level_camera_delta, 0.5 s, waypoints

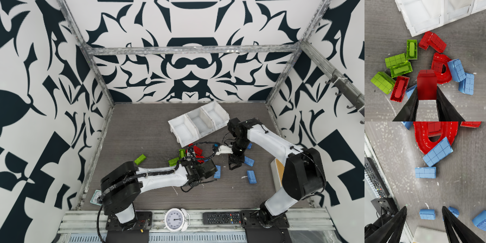R 238 770 334, -14 97 -20, 23 23 95, 64. L 45 792 318, 2 82 58, 99 -8 7, 31. Camera 884, 0 79 61, 100 1 0

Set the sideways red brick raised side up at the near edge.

R442476510484514528499 L522483506543537496489
